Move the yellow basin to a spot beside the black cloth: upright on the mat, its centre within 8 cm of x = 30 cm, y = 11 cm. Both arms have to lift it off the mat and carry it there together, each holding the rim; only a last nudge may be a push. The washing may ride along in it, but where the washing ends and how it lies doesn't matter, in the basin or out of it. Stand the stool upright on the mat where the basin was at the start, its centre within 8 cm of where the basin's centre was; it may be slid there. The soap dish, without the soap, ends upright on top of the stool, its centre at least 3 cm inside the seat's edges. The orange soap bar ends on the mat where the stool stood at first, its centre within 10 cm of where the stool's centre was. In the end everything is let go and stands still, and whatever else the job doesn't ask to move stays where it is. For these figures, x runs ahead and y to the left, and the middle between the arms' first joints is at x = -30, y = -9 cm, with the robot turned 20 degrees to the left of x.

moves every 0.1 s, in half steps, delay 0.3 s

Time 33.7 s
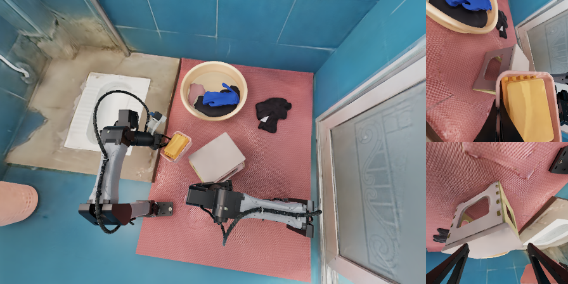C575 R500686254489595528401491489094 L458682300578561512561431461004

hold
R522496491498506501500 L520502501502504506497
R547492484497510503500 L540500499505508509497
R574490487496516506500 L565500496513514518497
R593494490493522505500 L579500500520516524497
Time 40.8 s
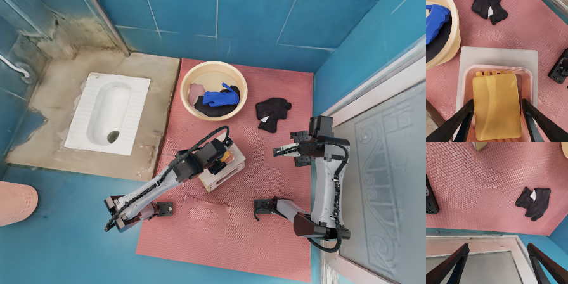C575 R587686292502598518488482598094 L508688284539587531564499423073

L502506506501500502460
L501506504499500503460
L501506504499500503460
L501506504501500502460
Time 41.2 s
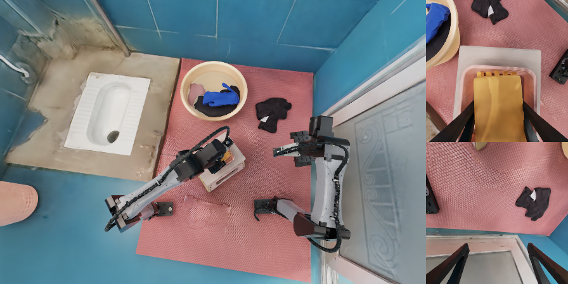C575 R587686291503598518488482598094 L509689285539587532564500423065

L501494504
L501484504
L501466504
L499450503
L496438500
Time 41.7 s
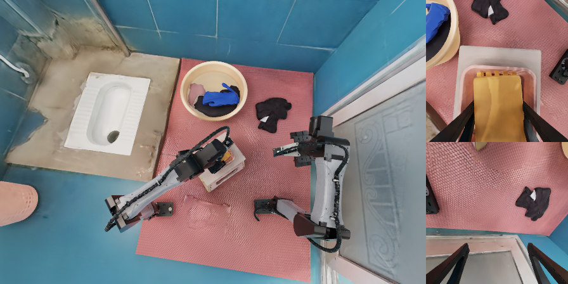C575 R587686291503598518488482598094 L509689285539587532564500423065

L493434498
L490456495
L490478495
L489494494
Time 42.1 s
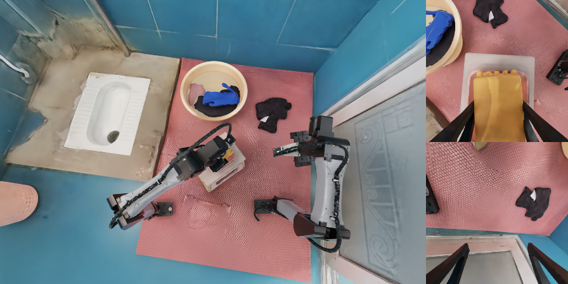C575 R587686291503598518488482598094 L510683286539586532564500423065

L492496497
L495492498
L496488500
L498488501
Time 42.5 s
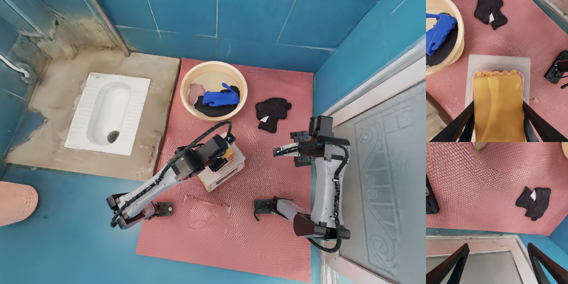C575 R587686291503598518488482598094 L509680285538587532564500423065

L498488501
L498494501
hold
hold
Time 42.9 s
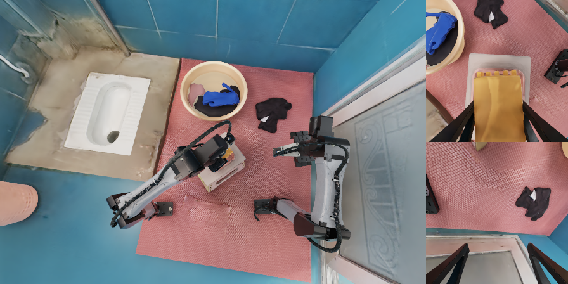C575 R587686291503598518488482598094 L509679285538587532564500423065

L504484483499504498490
L509472467499508498490
L517470438499514498490
L520476417500518500490
L516486413498518501490
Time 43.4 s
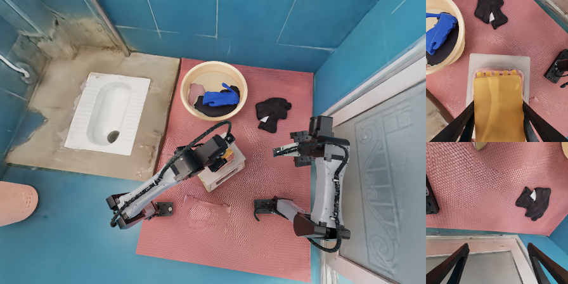C575 R587686291503598518488482598094 L509678285538587531564500423065

L509488411498518501490
L503490413499516498490
L501498414499514498490
L501514414497514499490
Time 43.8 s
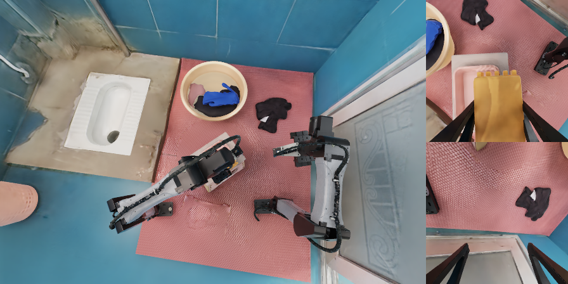C575 R587686291503598518488482598094 L514676273541587527554501416065

L503524418499514498490
L507526422499512498490
L513528427500512494490
L516530430501510491490
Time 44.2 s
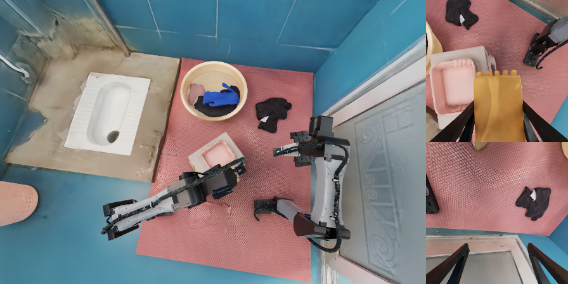C575 R587686291503598518488482598094 L515676258543588522544501410065

L515536434501510491490
L518540435501508491490
L521542438500508489490
L521544443500508489490
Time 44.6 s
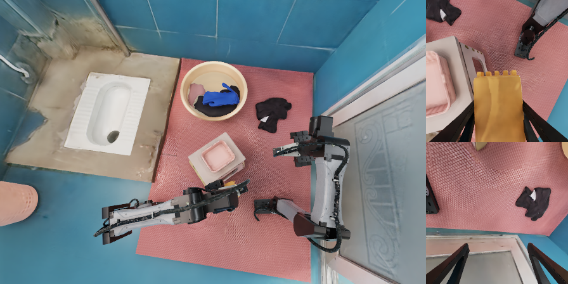C575 R587686291503598518488482598094 L516683245543589517535501406065

L521546443500508489490
L521546443500506489490
L522546445499506487490
L522548445498506488490
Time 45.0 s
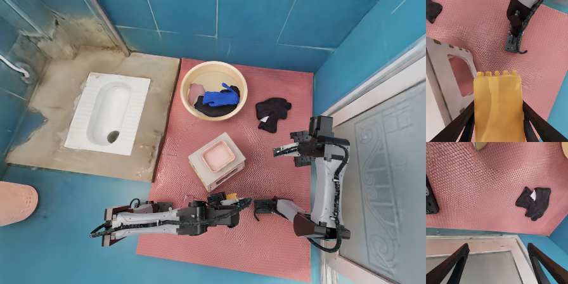C575 R587686291503598518488482598094 L518692233543589513527502404065

L522552445498508488490
L522550445498508490490
L520554441498508490490
L522560440499508492490
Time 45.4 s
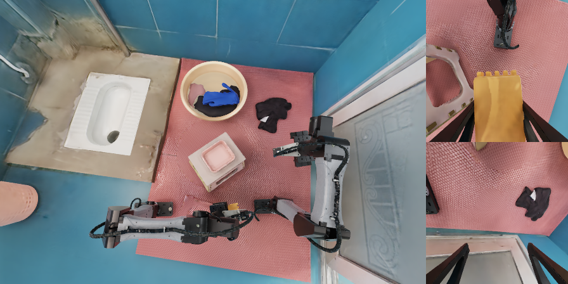C575 R587686291503598518488482598094 L519701224545589510520501402065

L520566441500508494490
L518570440499510496490
L514568437499510496490
L513564439498510494490
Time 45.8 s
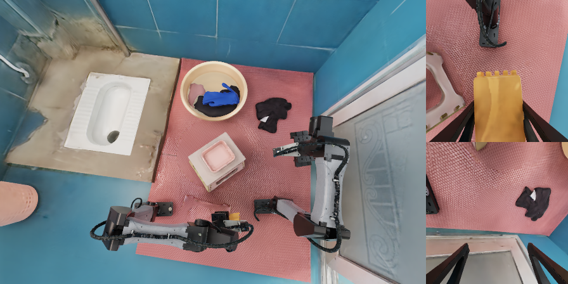C575 R587686291503598518488482598094 L521708214548588507512501401065

L512564436498510494490
L510566436498512494490
L508564437498512494490
L505566440499510496490
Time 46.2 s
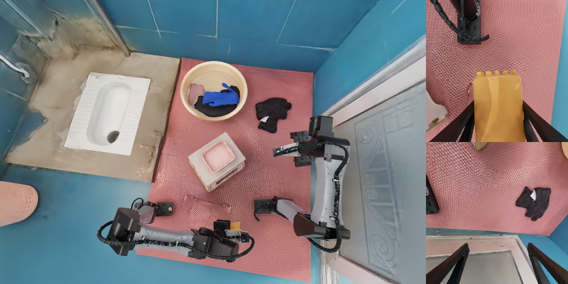C575 R587686291503598518488482598094 L522718203548588503504501400065

L504568443499510496490
L502568456499506496490
L501566470499504496490
L501556487
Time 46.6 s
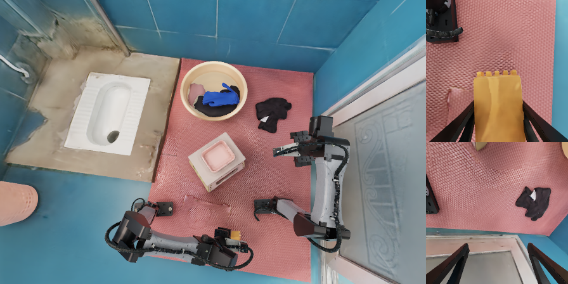C575 R587686291503598518488482598094 L522728193548588498495501400065

L504548494
L504540499
L502536499
L498530501
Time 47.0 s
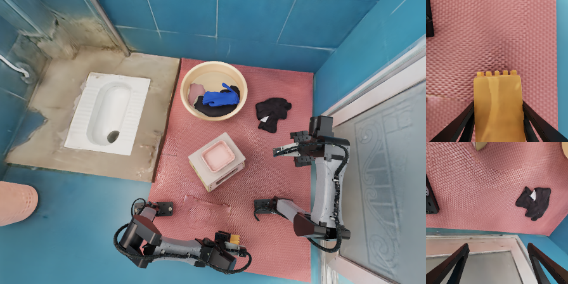C575 R587686291503598518488482598094 L522736188548588496491501400065

L496526501
L494520502499498498522
L493518503500498500522
L493518503500498500520
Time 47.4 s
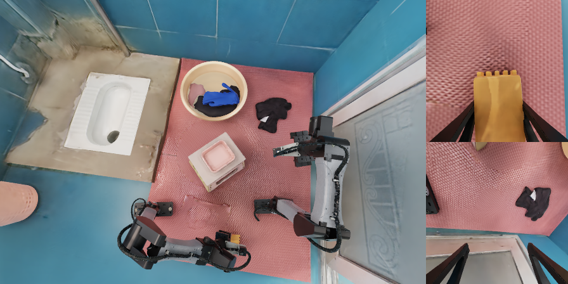C575 R587686291503598518488482598094 L523740187549587496491500400065

L489520504
L487520505
L487518505
L490490502
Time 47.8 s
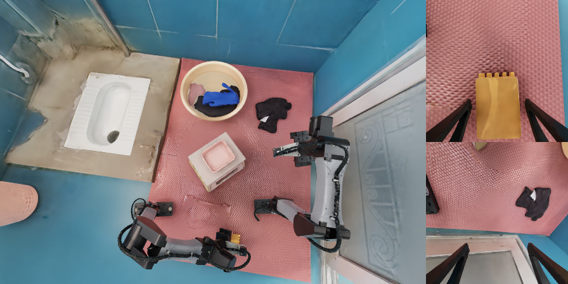C575 R587686291503598518488482598094 L524740187551586495491500400086

L491464499
L487438501
L490410502
L496388500
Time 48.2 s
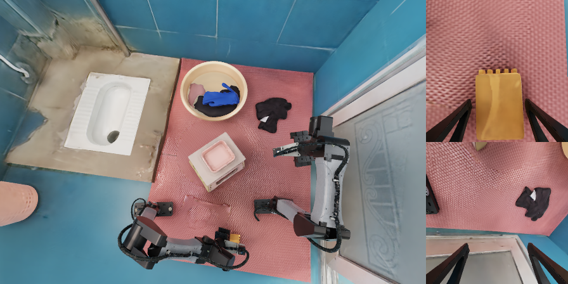C575 R587686291503598518488482598094 L522741188550587496492500400086

L494384500
L486400503
L479414506
L481442505502500506500
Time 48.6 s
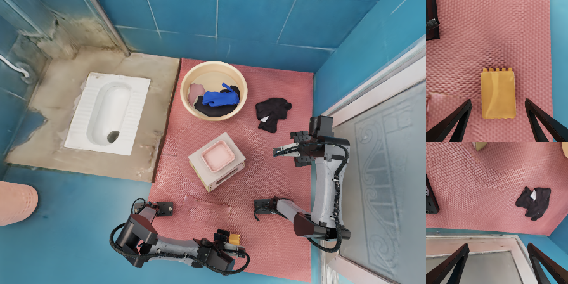C575 R587686291503598518488482598094 L521731188551586496492500400086

L483462506
L487476505
L493476503
L496474501
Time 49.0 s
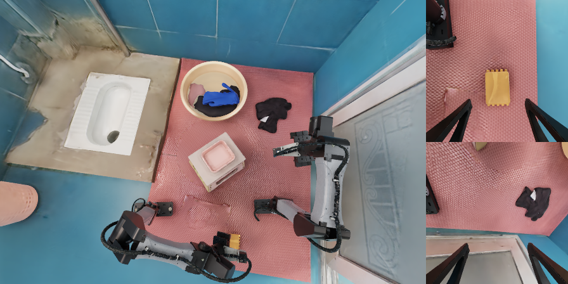C575 R587686291503598518488482598094 L520721187550586496492500400086

L500472500
L502474499
L502478499
L500490500
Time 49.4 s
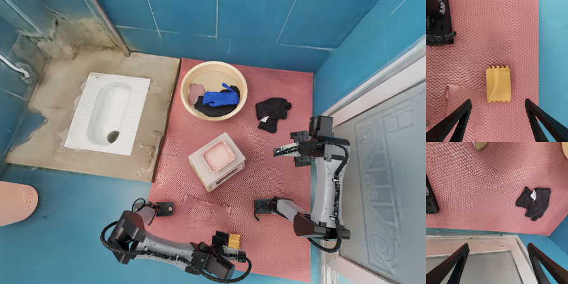C575 R587686291503598518488482598094 L519721188548588497492501400086

hold
hold
hold
hold
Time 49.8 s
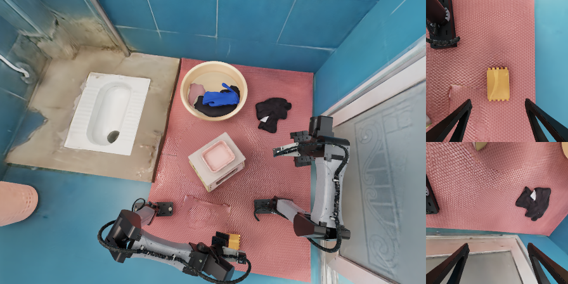C575 R587686291503598518488482598094 L519718188550587496492500400086

hold
hold
hold
hold
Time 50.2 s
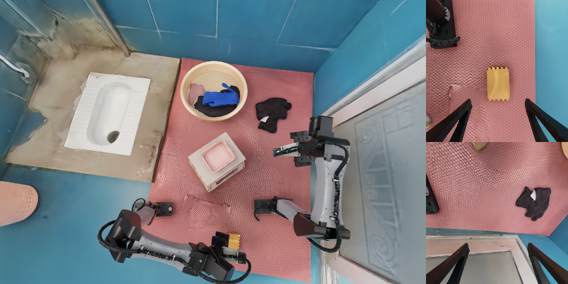C575 R587686291503598518488482598094 L519718188550587496492500400086

hold
hold
hold
hold
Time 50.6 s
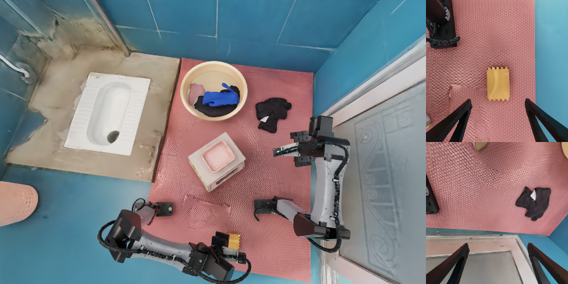C575 R587686291503598518488482598094 L519718188550587496492500400086

hold
hold
hold
hold
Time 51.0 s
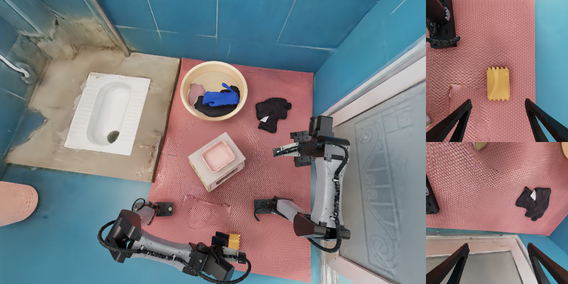C575 R587686291503598518488482598094 L519718188550587496492500400086

done
